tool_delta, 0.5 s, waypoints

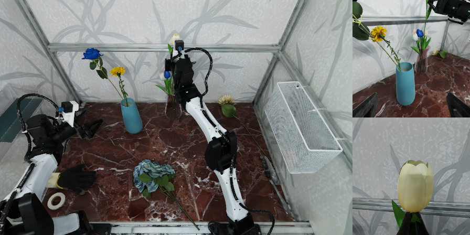R -7 435 744, -14 -25 96, 99 5 16, 3. L -343 586 494, 65 10 76, 76 -2 -65, 95. Camera 885, 0 77 64, 100 0 0

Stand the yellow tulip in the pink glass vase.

R411499496500483499497 L500500500500500500501
